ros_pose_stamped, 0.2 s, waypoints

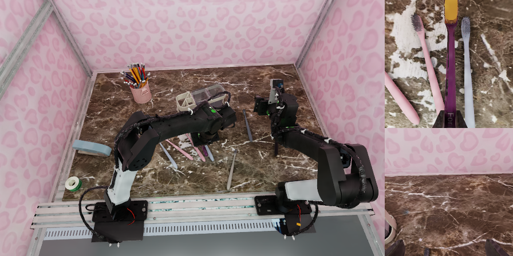R 395 -284 165, 95 3 -30, 2 -100 -2, 77. L 254 -13 64, 26 12 -96, 25 -97 -5, 10. Camera -176 21 847, 53 0 -85, -4 -100 -2
right_pose: {position: {x: 0.3953, y: -0.2843, z: 0.1647}, orientation: {x: -0.805, y: -0.002, z: -0.593, w: 0.015}}
right_gripper: {position: 0.0771}
left_pose: {position: {x: 0.2540, y: -0.0132, z: 0.0644}, orientation: {x: -0.981, y: -0.123, z: -0.140, w: 0.045}}
left_gripper: {position: 0.0102}

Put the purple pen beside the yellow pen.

right_pose: {position: {x: 0.4021, y: -0.2593, z: 0.1600}, orientation: {x: -0.850, y: -0.033, z: -0.525, w: 0.023}}
right_gripper: {position: 0.0619}
left_pose: {position: {x: 0.2399, y: 0.0090, z: 0.0683}, orientation: {x: -0.983, y: -0.105, z: -0.147, w: 0.023}}
left_gripper: {position: 0.0000}
